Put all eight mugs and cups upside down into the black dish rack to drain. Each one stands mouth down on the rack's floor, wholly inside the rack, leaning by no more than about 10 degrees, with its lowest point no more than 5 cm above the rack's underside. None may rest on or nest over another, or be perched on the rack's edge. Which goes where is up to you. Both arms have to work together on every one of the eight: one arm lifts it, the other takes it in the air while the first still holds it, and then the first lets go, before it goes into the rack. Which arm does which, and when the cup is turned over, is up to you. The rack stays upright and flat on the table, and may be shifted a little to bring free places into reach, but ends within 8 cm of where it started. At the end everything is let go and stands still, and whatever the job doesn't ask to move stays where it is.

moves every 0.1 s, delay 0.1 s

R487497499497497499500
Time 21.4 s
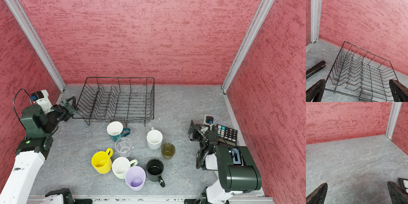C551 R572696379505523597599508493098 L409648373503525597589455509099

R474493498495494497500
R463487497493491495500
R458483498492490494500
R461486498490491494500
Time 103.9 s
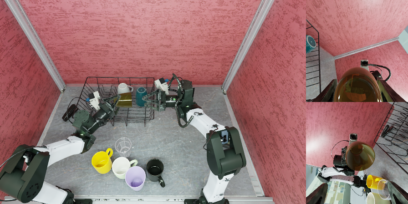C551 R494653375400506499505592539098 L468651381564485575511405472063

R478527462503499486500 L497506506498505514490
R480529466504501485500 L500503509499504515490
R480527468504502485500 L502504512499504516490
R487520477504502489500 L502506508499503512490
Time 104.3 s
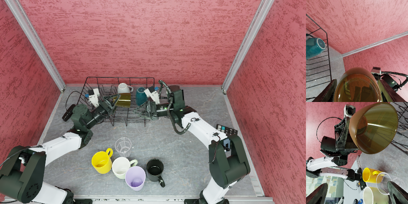C551 R485659362402519494515588545098 L467653385567496574524407473063

R488519478504502489500 L501512510497503513490
R487520477505503488500 L501517512496502515490
R482521471505502487500 L501516516496502516490
R486515476504502490500 L500512512497501513490
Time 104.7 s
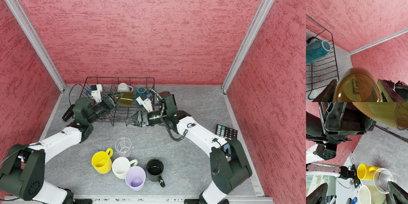C551 R479664353405531495525583550098 L469655389568506573537411473063

R489515477505502488500 L500514514497501515490
R491517476506502486500 L500517517496501517490
R492516476506501487500 L499516517497501516490
R497514473508498485500 L499518519496501519490
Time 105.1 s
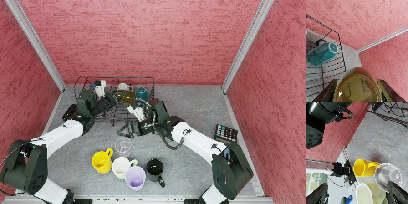C551 R473669344410543495534576555098 L470657394568518571550418473063

R505514475510497483500 L499522521495501523490
R512511475511494481500 L499522524496501526490
R515506474513492480500 L499524522496501528490
R518502475514491480500 L497528517495501529490
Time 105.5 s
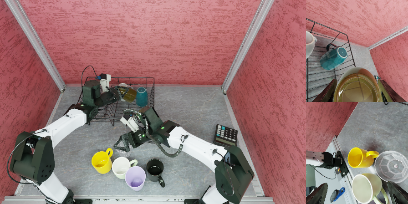C551 R472675334420559494542564565098 L471661402563533570566430473063

R520504473513490479500 L498530515495502529490
R522506472513490479500 L498530513495503529490
R523508473512490478500 L497529513495503529490
R523508474512490478500 L496528513495503530490
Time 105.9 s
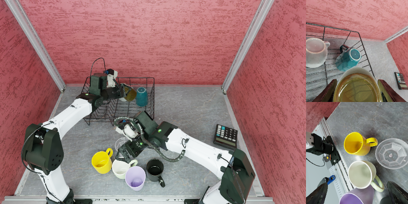C551 R476676325434575494543545578098 L472666409553550568583451472063

R523506475513490478500 L496527512495503530490
R523506475513491478500 L496527512495503530490
R523506476512491479500 L495527511495503529490
R520504486509495484500 L493523505495501521490
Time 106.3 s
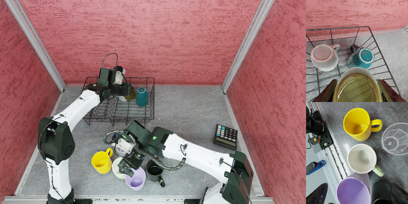C551 R480679315452588496539525589098 L473671416539564566592477468063

R518503490508497486500 L492525502495500517490
R516503492507498487500 L492524501495500514490
R514503489507497488500 L495521504497500512490
R511503492505498490500 L497517503497500509490
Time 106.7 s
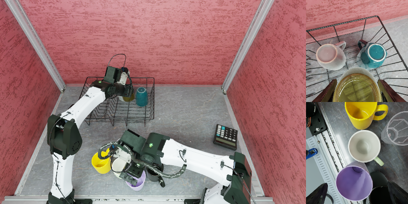C551 R484679310464593501534511594098 L472677418529572563594493466063

R510504496503500491500 L497516500497499506490
R508503498503501493500 L498513500498499504490
R506503497502501494500 L498512501498498502490
R505504496502500494500 L498514501498498502490
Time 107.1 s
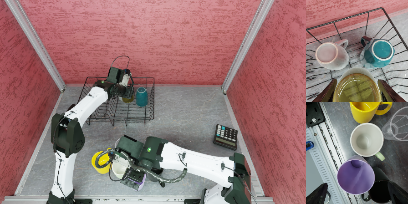C551 R486679308471595505530505595098 L471680418524574562593500464063

R505504496501500493500 L499516501
R504504498501501494500 L499515501
R503504499500502495500 L500512501
R503503501500502497500 L500511500
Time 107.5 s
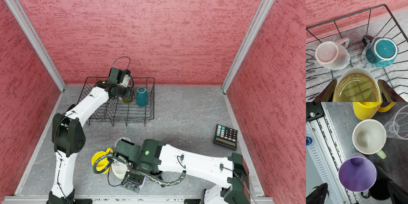C551 R487680306474596506528501596098 L471682419522575562594502465063

R503502501499503498500 L500511500
R502502501499503498500 L501511500
R502502501499503498500 L501511500
R502502501499503498500 L500511500
R501502501499503498500 L500511500
R501502501499503498500 L500511500
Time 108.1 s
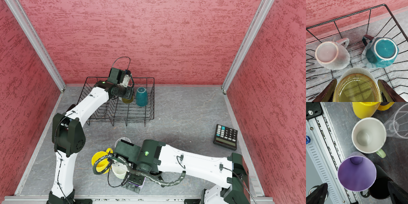C551 R488680306476597507528500596098 L471682419522575562593502465063

R501502501 L500511500
R501502500 L500511500
L500510500
L500509500
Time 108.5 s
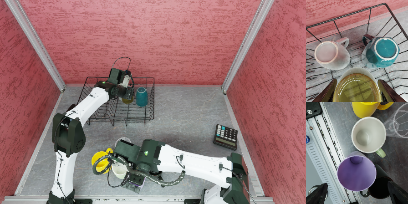C551 R488680306476597507528500596098 L471682419522575562593502465063

L500508500
L500507500
L500505500
L500504500
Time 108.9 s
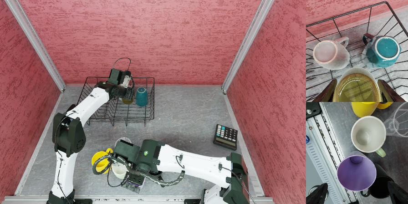C551 R488680306477597507529500596098 L471683419522575562593502465063

L500504500
L500504500
L500504500
L500504500
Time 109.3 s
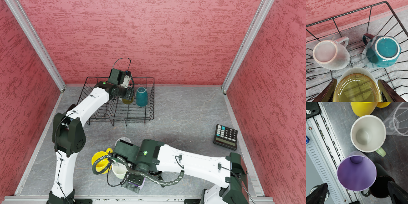C551 R488680306477597507530500595098 L471683419522575562594502465063

L500504500
L500504500
L500503499
hold
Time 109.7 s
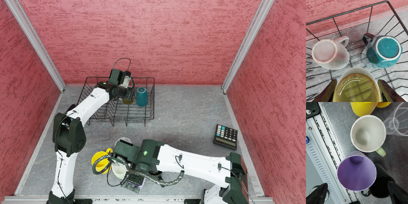C551 R488680306477597507530500595098 L471684419522576562594501466063

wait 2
L500498500
hold
R499507500 L499505500501500500490
R499513500 L499511501503500500490
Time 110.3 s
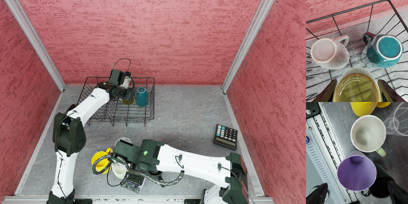C551 R488680306477597507530500595098 L471685419522576561594501466063

R499525500 L499521501503500499490
R499537499 L499521502505500499490
R499540500 L500515505506500498490
R496537501 L502510507507500497490
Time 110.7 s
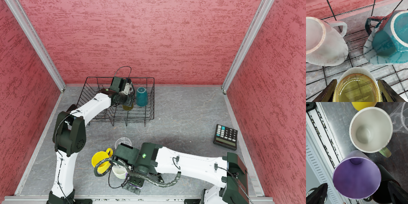C551 R489688306480598506530500595098 L470698417520578559594501466063

R493528502501500504500 L503502509507500497490
R493523502501500504500 L502502508506500498490
R494515502501499503500 L501501504504500499490
R496509501 L500501502
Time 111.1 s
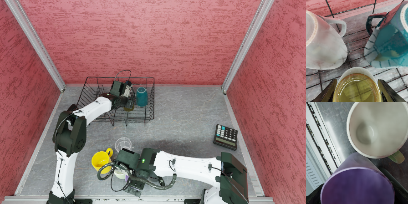C551 R489696306479598506530500595098 L471701419522574563594501466063

R498506501
R500506500 L499501499
R501506500 L499502498
R501507500 L499502498
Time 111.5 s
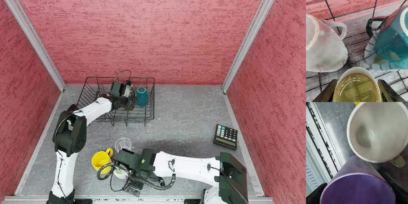C551 R487696306477597507530500595098 L471701419522573565594501466063

R502507500500500500460 L499502498499500500517
R502507500500500500460 L499502498499500500517
R502507499500500500460 L499502498499500500515
R502507499500500500460 L499500498
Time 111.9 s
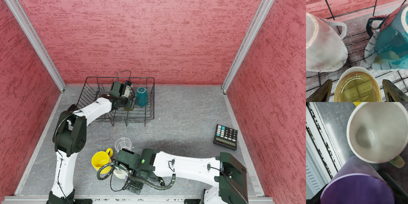C551 R487696306477597507530500595083 L471701419522573565594501466078

R502507499500500500460
R502507499
R502496499 L499487499
R503484499 L499475499
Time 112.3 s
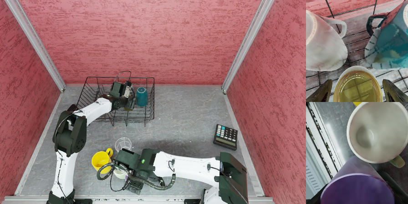C551 R487696306477597507530500595083 L471702419522573564594501466078

R502465499499500501490 L500457499
R501446500 L500437501501500497500
R500431500498501505490 L496427496501500493500
R505428498496502505490 L490428488501500490500
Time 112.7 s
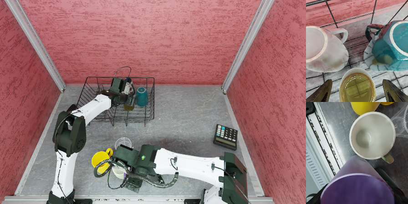C551 R486686307475596508530500595083 L471694420522573565594501467078

R511438497494503504490 L482441476500501489500
R513447497493503504490 L475448473501501487500
R513457498492503503490 L471458472501501487500
R514467502492504505490 L471466472502501486507
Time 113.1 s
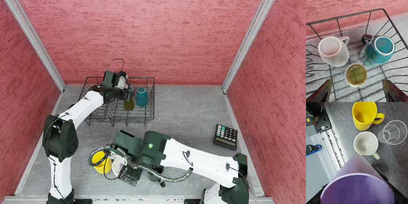C551 R485665307467594507531504595083 L467680414528571564594492467078

R513475507492504507490 L473469471503503485507
R512481509492504508490 L475469471504503485500
R513484514493504513490 L474464472506503484500
R513486517494503518490 L475461472508504483500
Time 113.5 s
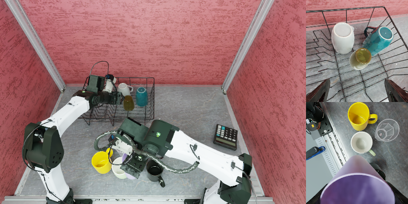C551 R488660311464593503538511592083 L457677405535569563593481468085

R513489519496502520490 L476462471508504484500
R509492522497502522490 L476463471507504484506
R503493523498501524490 L476464470507505484506
R501493524498500524490 L477467470506505484500
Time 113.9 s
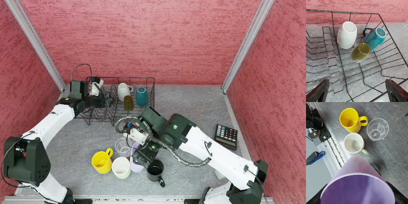C551 R495661319453588502544522587083 L447671396544561566590470468089

R501491525499500525490 L477469468506505485500
R500488525500500526490 L478469467506506485500
R500488523500500526490 L479470466506506485500
R500487524501500526490 L478470465506506485506
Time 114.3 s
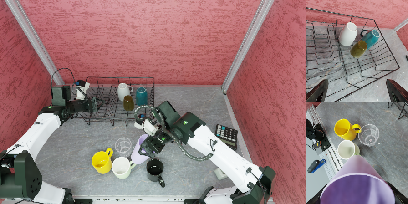C551 R499665329440580502547533582083 L436667387551553567585459468090

R501487525501499526490 L478471464506507485506
R502486524502499526490 L480472464506507485500
R503486527502500528490 L482473461505507484500
R504487530501501529490 L485475457505508482500
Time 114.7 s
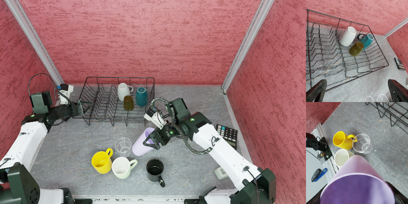C551 R503667339427568504546545577083 L426661379557543570579448467095

R501484523502499525490 L493479464504508486500
R497480524500499525490 L507481467503507483500
R495479526497499526490 L519483469502506481500
R490476527491499528490 L532485471501503477500
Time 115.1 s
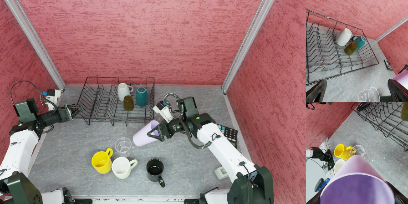C551 R505667348415553508541555573083 L421658370563533570570438465095

R488472527488500527490 L541481477501501476500
R488472516492498522490 L533478487503501482500
R487466513491497522490 L531476491503499482500
R487463515489497523490 L530478493503496481500
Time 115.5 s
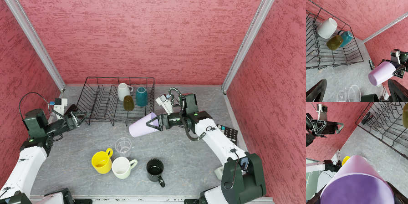C551 R502664357407537507533570563083 L433658363570521568555423467095

R490470512492497518490 L523483494502496485500
R489470514490497518490 L527481493503495483500
R488465516489498520490 L527478495503493481500
R491469512493497517490 L520482494503494485500
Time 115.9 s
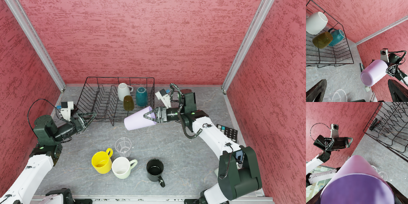C551 R498659362403522505522582552083 L443658360572512569543415470095

R492469514491498518490 L523480493503493483500
R491469513491497518490 L520478496503491482500
R493473511493497516490 L519482495503493484500
R494478507495497513490 L515483496503493484500
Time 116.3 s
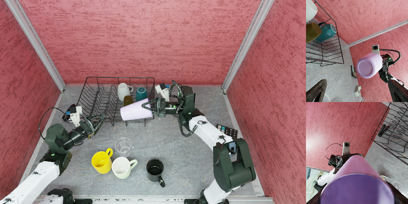C551 R495653369400508506509591540083 L454658357572503569530408473095

R495481503497497511490 L510481499504491485500
R495484501498497510490 L511484498503492486500
R496488501499498509490 L510486499502494488500
R498491499500498507490 L503487502503494491500
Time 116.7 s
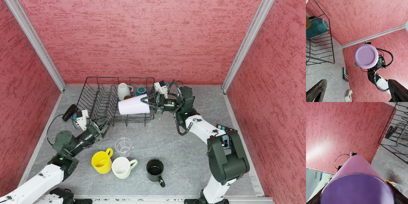C551 R493650372400499505500595532083 L461657355569495572519405475095

R500494498501498505490 L501488501503494492500
R500496497502499504490 L502489500503495493500
R500500497503499504490 L504490498502496494500
R500503498503499503490 L504491499502497494500
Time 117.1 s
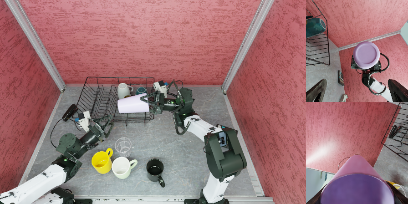C551 R492650373400494505496595530083 L463656355566491575514404476095

R500504499502499503490 L504492499502497494500
R500502499503500503490 L503493499502497495500
R500499497503500502490 L501493499502498496500
R501497497504500502490 L498491499503498497500
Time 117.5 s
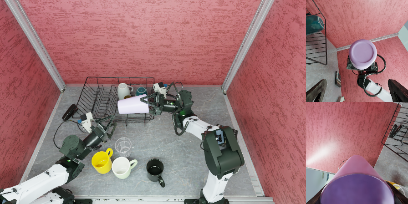C551 R492652373400493504495596528083 L466656355564489576510403477095

R501496497504500502490 L497492500503498498500
R501496498504500502490 L498494499
R501497498504500501490 L499495499
R501498498503500501490 L499495499
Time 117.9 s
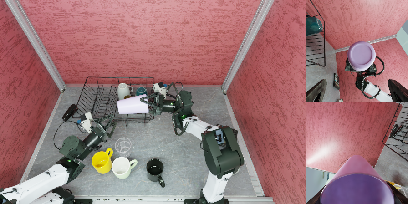C551 R492652373400492504494596528083 L465655355563487577509403476095

R501498498503500501490 L500495499
R501498498503500501490 L500495498
R501498498503500501490 L500495498
R501498498503500501490 L499495498
R501498498503500501490 L499495499
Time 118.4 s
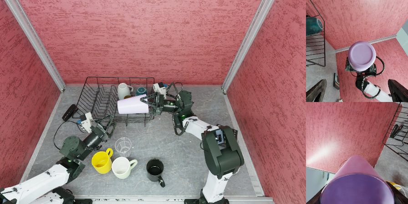C551 R492651373400492504494596529083 L465655355562487577509403476095

R501499498503500501490 L499495499
R501499499 L499495498
L499495499
L499495499
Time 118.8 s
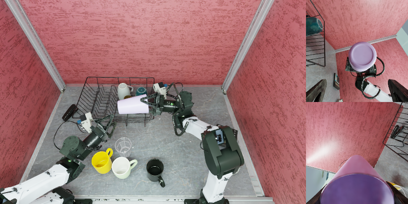C551 R492651373400492504493595531083 L465655355562487577509403476095

L499495499
L499495499
L499495498
L499495499
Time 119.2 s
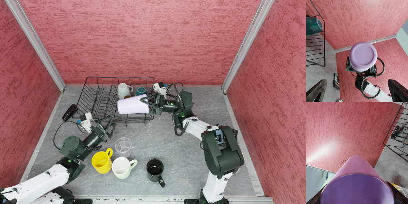C551 R492651373400491504493595531083 L465655355562487577509403476095

L499496499
L499496499
L499496499
L499496499
L499496499
L499496499
L502493504
L503490510
L509486519
L513479527
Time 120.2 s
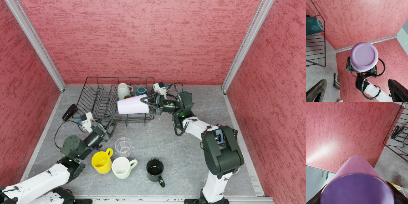C551 R492651373400491504493595531083 L466656356562488577509403477095

L515477529503500499500
L514479526503500499500
L511483521503500499500
L507486514503500499500
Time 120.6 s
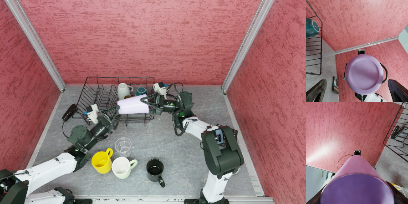C551 R492651373400491504493595531083 L471653365562488577509403477095

L508487511503500499500
L508487510503500499500
L509486510503500499500
L508487509503500499500
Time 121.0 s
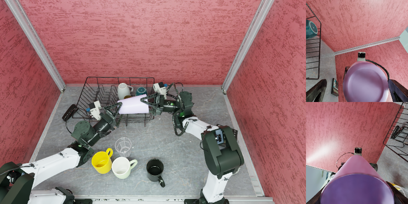C551 R492651373400491504493595531083 L473652369562488577510403477096

L508488507503500499500
L509489506503500499500
L510489505503500499500
L509489504503500499500
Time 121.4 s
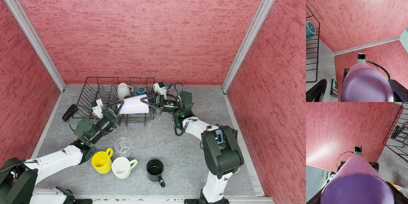C551 R492651373400491504493595531083 L475652370563488577509403477096

L506488503503500499500
L503489503503499499500
L502489503503499500460
L502489502503500500460
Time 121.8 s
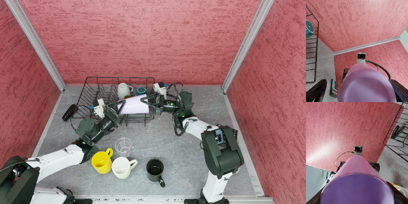C551 R492651373400491504493595531083 L476651371563487577509403477086

L502492503502500500460
R500497499 L502496503501500501460
R500497499 L502496503501500501460
R500497499 L502496503501500501460
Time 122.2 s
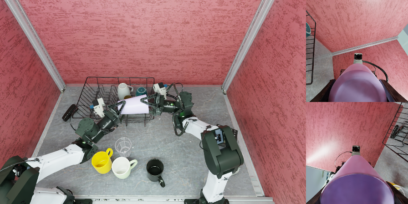C551 R492652373400492504493595530083 L476650371563486577508403476067

R500497499 L502496503
R500497499 L502496503
R500497499 L502496503
R500497499 L501496502
R499498499 L500497501
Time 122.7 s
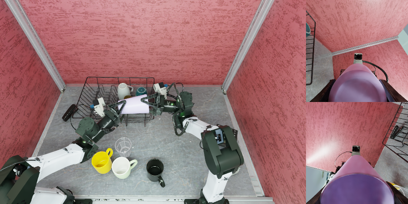C551 R492652373400491504493595530083 L477649371563486576508403476067

R498498498 L500497501
R498498498 L500497501
R498498498 L500497501
R498498498 L500497500
R498498498 L500497500
R498498498 L500498500
R498498498 L500497500
R499498498 L500497500
R499498498 L500497501
R499498498 L500497500
R499498498 L500497500
R499498498 L500497500
R499499498 L500498500
R499499498 L500498500
R499499498 L499498500
R499499498 L499498500
R499499498
R499499498
R499499498
R499500499
R499500499501500500516
R499500499501500500516
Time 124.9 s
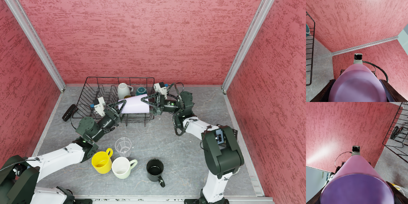C551 R492651373400491505493595530083 L477649371563486576508403475067

R499500499501500500514
R502500502 L500498499
R505500504497501500500 L500497499
R505500505497501500500 L500497499
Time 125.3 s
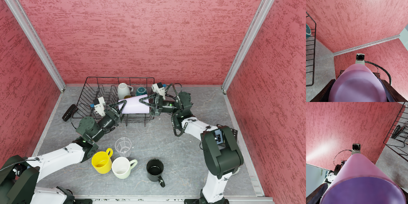C551 R491651372400491502493594533097 L477650371563487576511404475067

R514499507497502500500 L495497499
R524499509497502500500 L491497498
R535500509497502500500 L485497496
R544501510497502500500 L479497494
R537509501498503497500 L475498493500501500490
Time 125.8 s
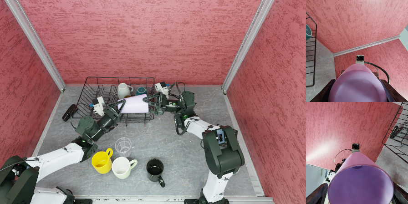C551 R496651374400492503493594533097 L475649372562487577511404474067

R526517491498503495500 L476502493499502503490
R509526481498505492500 L486506499498503508490
R497533476498507490500 L496510504497503512490
R493537480497508489500 L503511507496504513490
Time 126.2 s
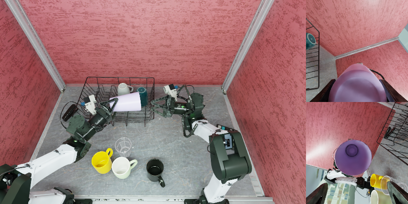C551 R504654370400497507499594535097 L467648372562488578516405473067

R489542483497510488500 L509506513498503514490
R490546486497513487500 L512507518498502516490
R490548485496514486500 L515512521497501517490
R490546484497514486500 L516516521496501519490
